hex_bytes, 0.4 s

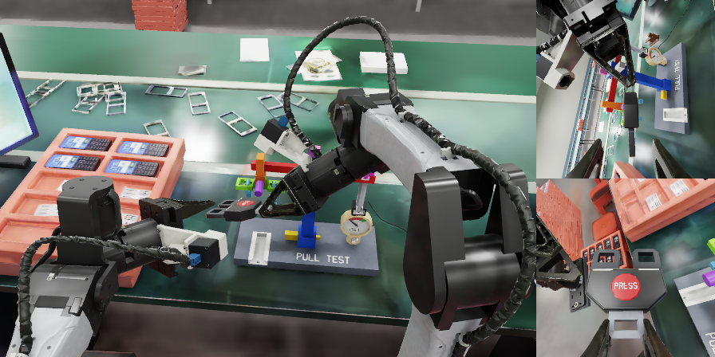R 3 506 530, -79 62 -1, 31 41 85, 30. L -89 490 486, 73 25 64, 7 90 -44, 46. Camera 730, 0 64 76, 100 0 0

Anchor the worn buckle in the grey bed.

8008008007FE800811FFF83F85C85679B8557FA7E9
